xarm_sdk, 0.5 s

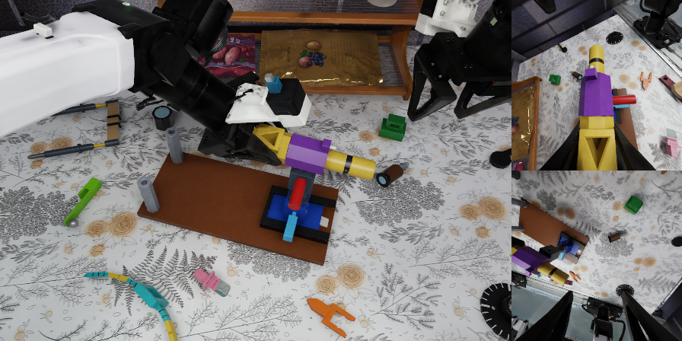R 320 -231 236, 6 18 -98, 21 -96 -17, 67. L 316 -32 172, -8 -74 -67, -92 31 -24, 38. Camera -30 4 590, 59 -2 -81, -2 -100 1
right.set_servo_cartesian([320.3, -230.9, 235.9, -170.4, -5.6, 11.6])
right.set_gripper_position(604)
left.set_servo_cartesian([316.0, -32.2, 171.9, -160.6, -44.6, -122.6])
left.set_gripper_position(340)

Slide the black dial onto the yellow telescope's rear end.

right.set_servo_cartesian([264.1, -268.8, 238.6, -181.0, -4.4, 26.8])
left.set_servo_cartesian([316.0, -32.2, 171.7, -160.5, -44.6, -122.7])
left.set_gripper_position(247)
